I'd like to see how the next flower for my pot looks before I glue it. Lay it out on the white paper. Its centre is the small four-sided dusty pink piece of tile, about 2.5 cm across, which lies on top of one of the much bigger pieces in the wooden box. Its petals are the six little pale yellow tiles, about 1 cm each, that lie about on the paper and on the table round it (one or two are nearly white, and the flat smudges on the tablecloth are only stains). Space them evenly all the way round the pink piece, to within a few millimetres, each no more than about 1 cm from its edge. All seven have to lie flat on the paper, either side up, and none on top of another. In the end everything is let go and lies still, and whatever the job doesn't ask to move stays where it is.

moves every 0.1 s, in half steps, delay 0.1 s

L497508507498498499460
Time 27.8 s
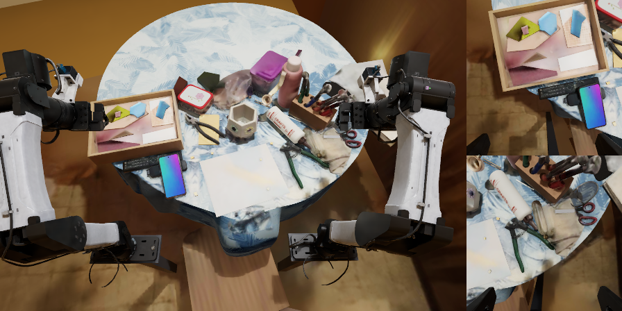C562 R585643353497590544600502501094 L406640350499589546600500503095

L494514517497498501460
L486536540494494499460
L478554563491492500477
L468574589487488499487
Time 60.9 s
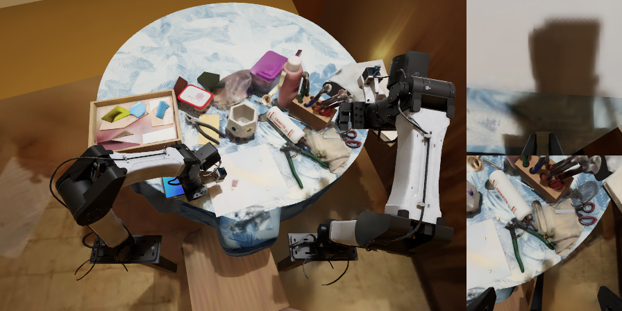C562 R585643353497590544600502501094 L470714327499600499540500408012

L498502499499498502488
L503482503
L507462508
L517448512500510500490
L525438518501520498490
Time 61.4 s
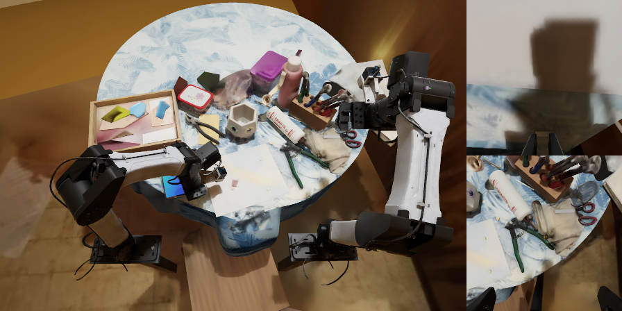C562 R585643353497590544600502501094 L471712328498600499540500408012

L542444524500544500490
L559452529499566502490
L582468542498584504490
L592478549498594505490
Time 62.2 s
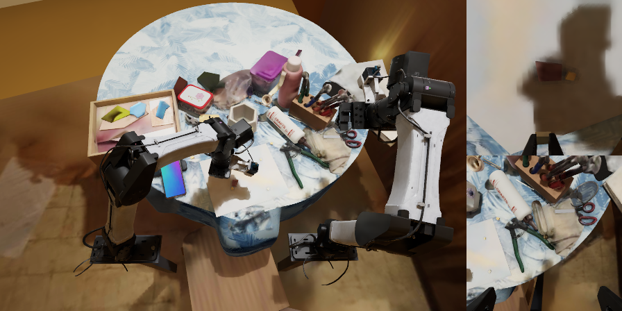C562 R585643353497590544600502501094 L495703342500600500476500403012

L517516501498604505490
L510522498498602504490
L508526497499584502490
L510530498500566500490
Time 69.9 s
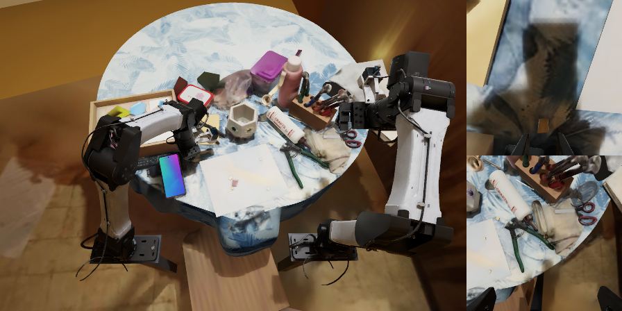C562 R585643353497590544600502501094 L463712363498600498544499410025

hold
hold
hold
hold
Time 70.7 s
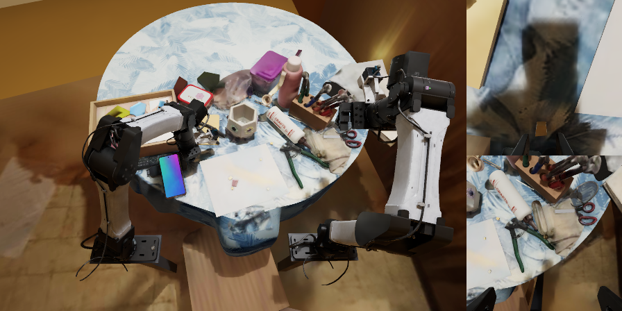C562 R585643353497590544600502501094 L463713362499600498545499411025

L499496502
L499496502
L499496502
L499496502
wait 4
L499496502
hold
hold
hold
L501502503
L503506503
L503508503
L504510506
L503512503
L501512503
L502512501
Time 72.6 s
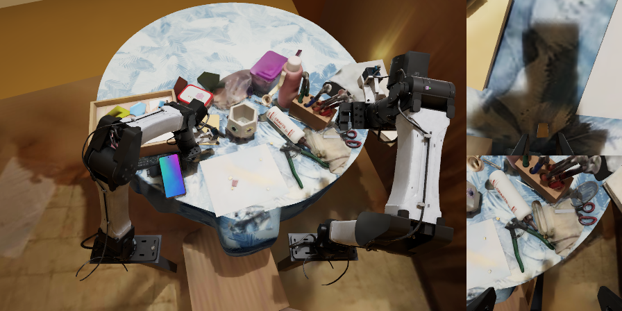C562 R585643353497590544600502501094 L463713363499600499545499411025

L500512500
L500512500
L500512500
L500512500
L500512500
L501512498
L501512498
L499512497
L499512497
L499512497
L499512497
L499512497
L499510497
L499510497
L499510497
L499510497
L499510497
L499510497
L499508497
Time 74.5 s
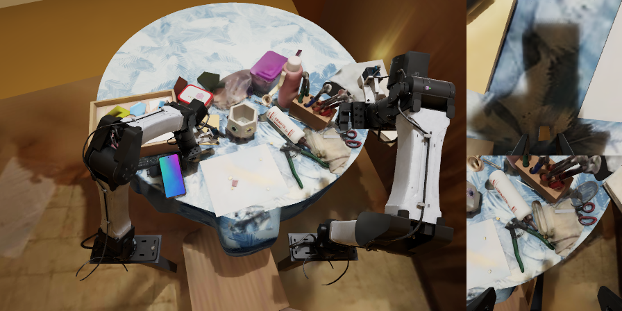C562 R585643353497590544600502501094 L464713363499600499545500411025

L499506497
hold
hold
hold
L501502498499500502474
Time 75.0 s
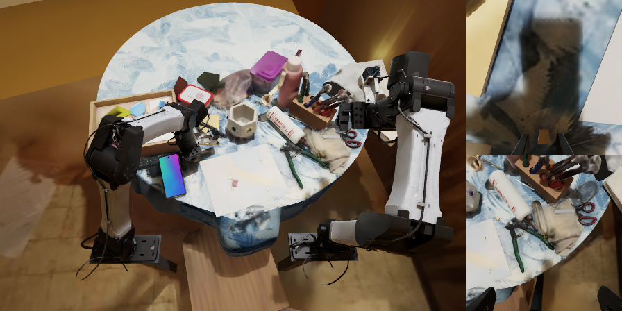C562 R585643353497590544600502501094 L464714363499600499545499411025

L499502497499500502474
L499502497500500500492
L501500498500500500492
L501500498500500500492
L503482503
L505464509
L513448501500502500492
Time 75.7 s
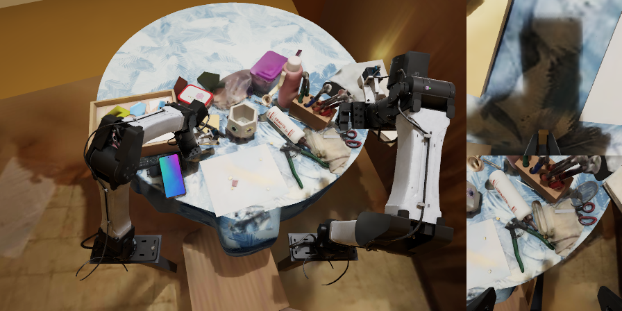C562 R585643353497590544600502501094 L464714363499600498545499411009

L520440496500506500492
L538446469499512502492
L554446450499516502492
L577450432501518498492
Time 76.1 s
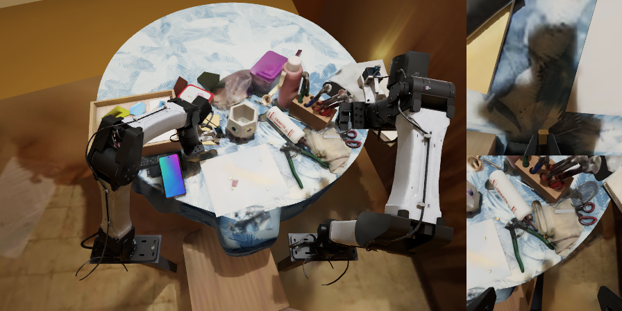C562 R585643353497590544600502501094 L467709362498600497541499409009

L589448424503516497492
L597448423507516494492
L598452424507514494492
L589458435505512494492
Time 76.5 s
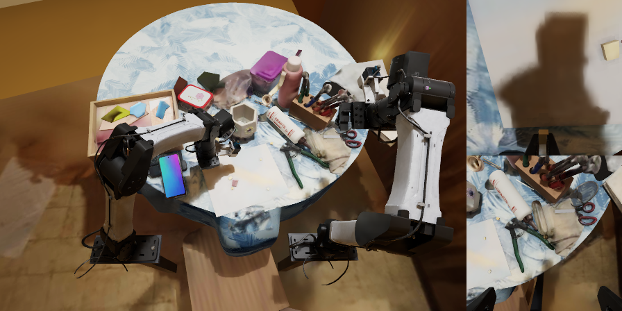C562 R585643353497590544600502501094 L482707348495600496528498404009

L580462444505512494492
L557474462504512495492
L539490472502512496492
L524508487501514498492
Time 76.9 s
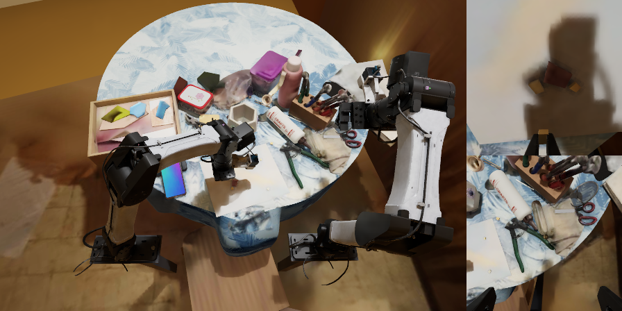C562 R585643353497590544600502501094 L494704339497600499518499402009

L517520497501516498492
L515528500501514498492
L513532500501514498492
L512530497500510500492
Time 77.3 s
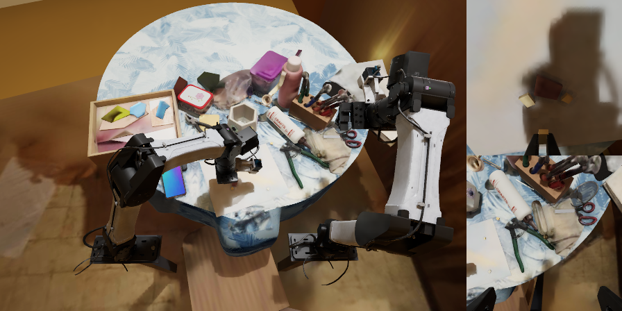C562 R585643353497590544600502501094 L497707338498600499513500401009

L510524498501506498492
L510516498
L505510498
L505506498
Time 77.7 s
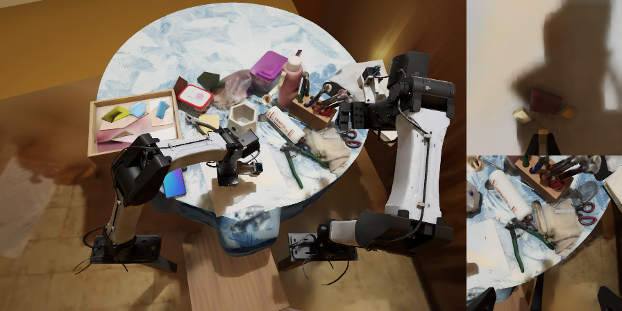C562 R585643353497590544600502501094 L498710337498600499511500401009

L503504497
L502502496
L502502496
L502502496
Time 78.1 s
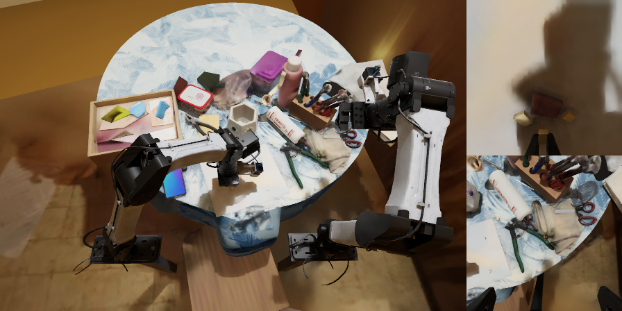C562 R585643353497590544600502501094 L498711338498600500510500401009

L502502496
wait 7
L501506498
L501510498
L502512496
L502512496
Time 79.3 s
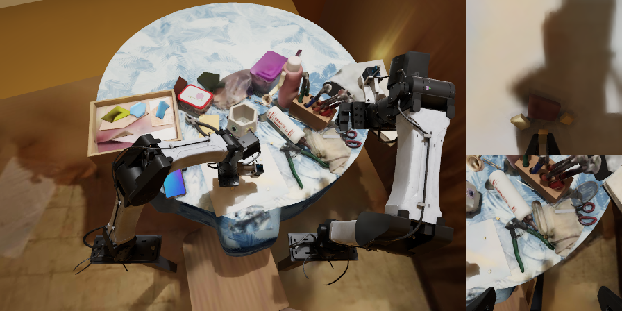C562 R585643353497590544600502501094 L498712337498600500509500400009

L503508499
L502506501
hold
hold
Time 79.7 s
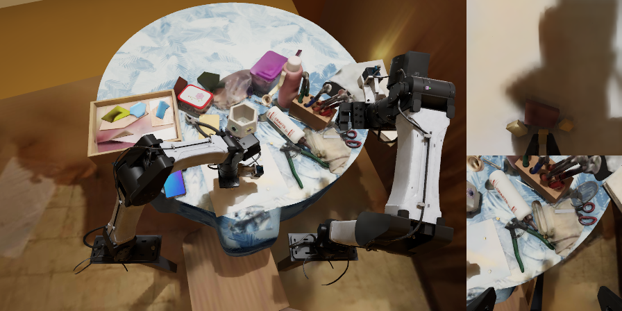C562 R585643353497590544600502501094 L498713337498600500509500400009

hold
hold
L500500500499500502514
L500500500499500502506
hold
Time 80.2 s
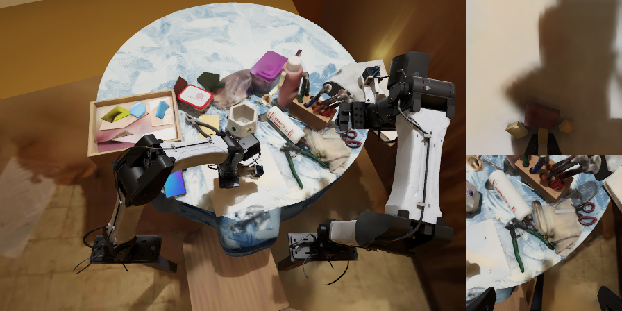C562 R585643353497590544600502501094 L498714337498600500509500400014

L500496500
L502494501
L502494501
L502494501
R493510497498496499460 L506476505
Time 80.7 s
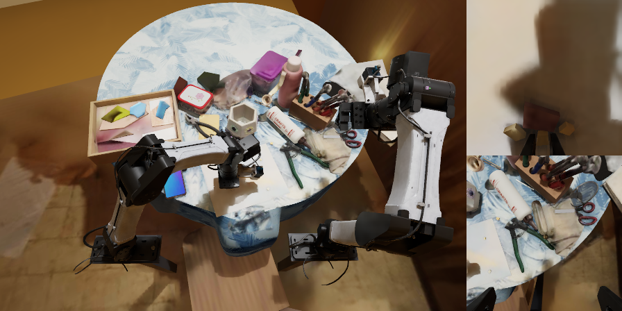C562 R585643353497590544600502501094 L498714337498600499509499400015

R485518493496492500460 L512460508
R464546483489482499460 L502446510501494498500
R443564476486472498469 L484442506501490498500
R419586465483464494479 L446442504499476502500
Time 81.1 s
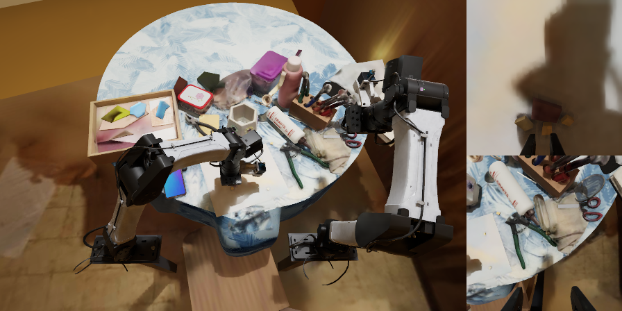C562 R582648352495592538600503505038 L500710338498600499509500400015

R412598462482462492494 L422430508501464498500
R409608463481462489500 L390422516502454496500
R410610466481464489500 L371424518504448495500
R411612468482468487500 L364434515503448497500
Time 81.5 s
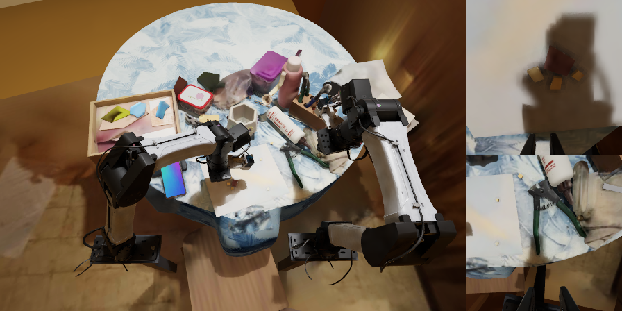C562 R566665344490597522596504528024 L487703339496600498525499403015

R413612469484470486500 L363442512503448497500
R412614471482470485500 L363446512502450496500
R411618473481472485500 L361446511503450499500
R419610476485472484500 L362446509503452499500
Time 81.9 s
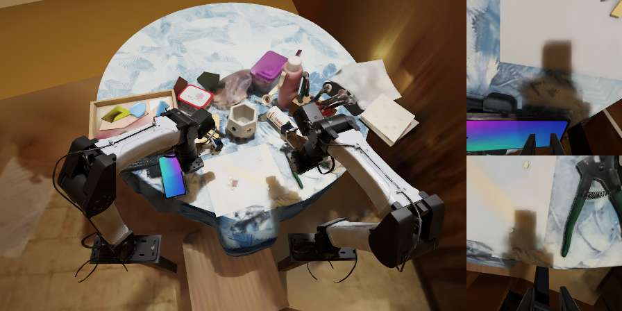C562 R550684336493599507587503549024 L465695343497600498550500414015

R428600480489470486500 L363448506501452498500
R448578489496470489500 L377454501501454498500
R462562496499468493500 L391458499500458500500
R478550499501468494500 L425468492500470500500
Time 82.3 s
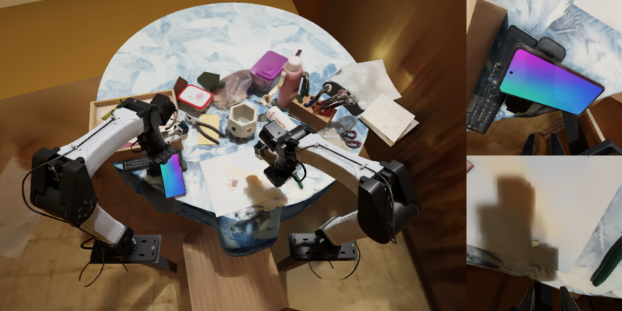C562 R538699332498600499577502563024 L443688346498600498573500432015

R487544499500464496500 L450474490501478498500
R492544499500468496500 L475478493503488499500
R495542498500472496500 L487480494505494498500
R495536496500480496500 L495482496505496498500
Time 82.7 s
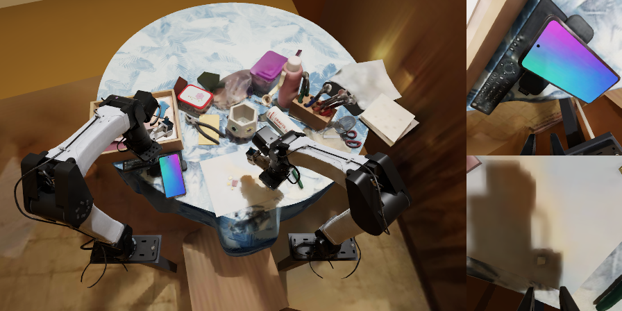C562 R536706333499600499568502573024 L435687345498600496580499440015

R496532494500486496500 L495482498505496498500
R499524493500490496500 L495482498505496498500
R501520492498494495500 L495482498505496498500
R503514493498494495500 L496482498507498499500
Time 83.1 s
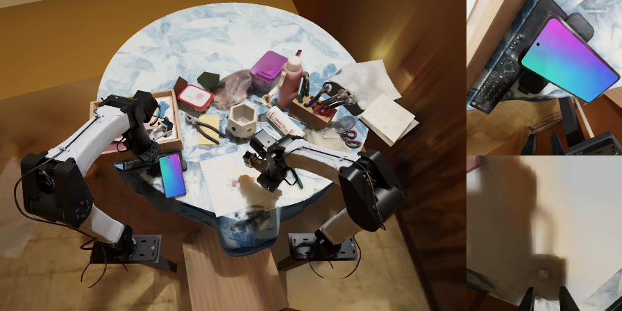C562 R534709333498600500564501576024 L435687345498600495580499440015

R506512492498494495500 L496482498507498499500
R507510490496494494500 L496484498505498498500
R509510489496496494500 L496488498
R510510487496496494500 L498490499
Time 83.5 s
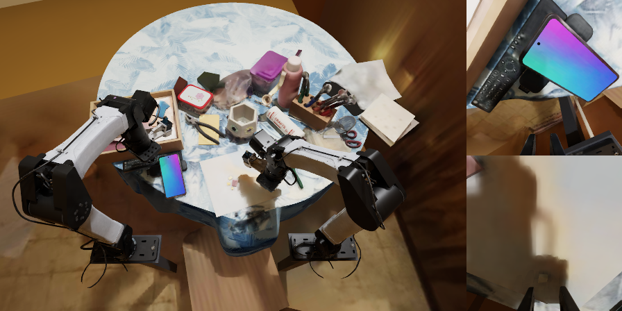C562 R534710334498600501564501577024 L435686345498600496580499440015

R510510487496496494500 L497490501
R510510487496496494500 L497490501
R509510489496496494500 L497490501
R508510488496496494500 L499490502
R507508490496496494500 L499490502
R507508490496496494500 L500490500
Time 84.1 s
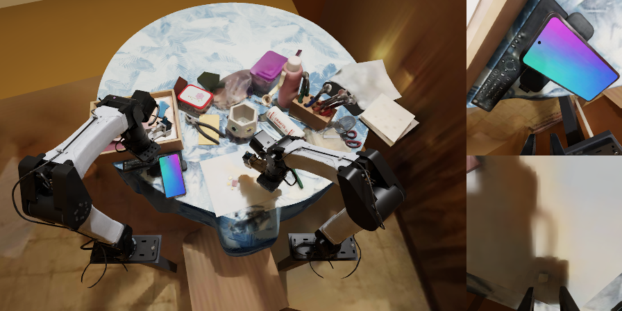C562 R534710333499600500564501577024 L435686345498600496580499440015

R507506490496496494500 L499490502
R507506490498496495500 L499490502
R506506492498496495500 L499490502
R507506490498496495500 L499490502
R506506492497496497500 L499490502
R506506492497496497500 L502490501
R506506492497496497500 L502494501
R506506492 L502496501
R504506491
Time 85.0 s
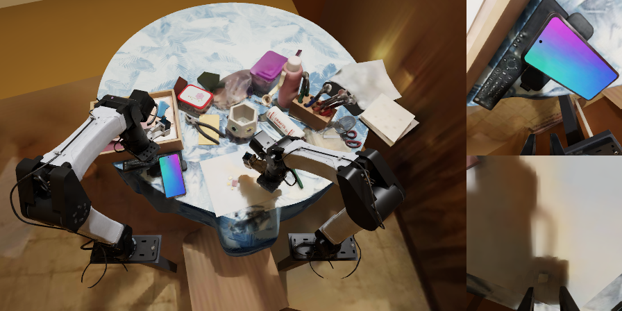C562 R534710333499600500563500577024 L434685345499600497580500441015

R503504493
R502502495
R502502495
R502502495
R502502495
R502508495497508497500
R502516495497518497500
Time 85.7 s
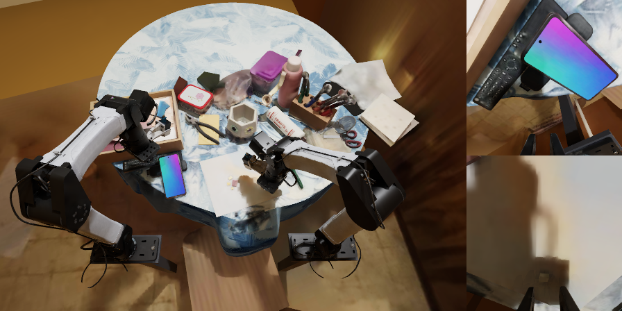C562 R534711333499600500563501578024 L434685345499600498580500441015

R502520495499526497500
R500520496500530500500
R497514501502526501500
R496510505502520501500
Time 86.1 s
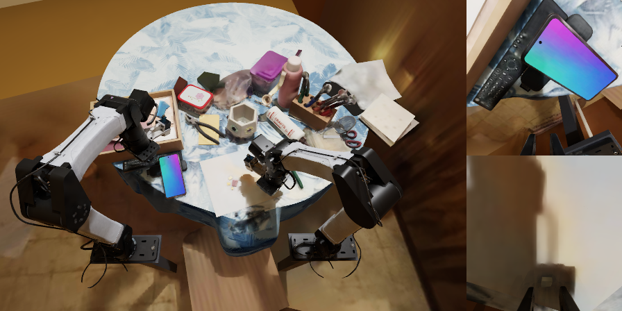C562 R535713331501600498569501572024 L434685345499600498580500441015

R496508505502514501500
R497506503502510501500
R497504501502506501500
R497504501
